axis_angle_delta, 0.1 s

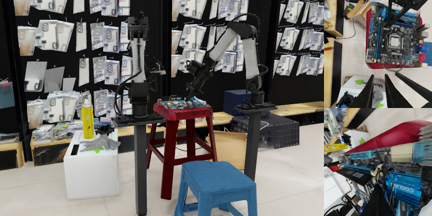R 271 -52 465, 18 50 -85, -28 -80 -53, 0. L 325 122 529, -12 -51 -85, -99 1 13, 23. Camera -1019 617 784, 90 -36 -25, -37 -93 1

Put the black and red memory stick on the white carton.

right position: -1.2 -1.7 -2.2; rotation: -0.81 0.57 -0.14 4.3
left position: -0.2 -3.1 1.2; rotation: 0.08 -0.87 -0.48 7.7; gripper: 2.4
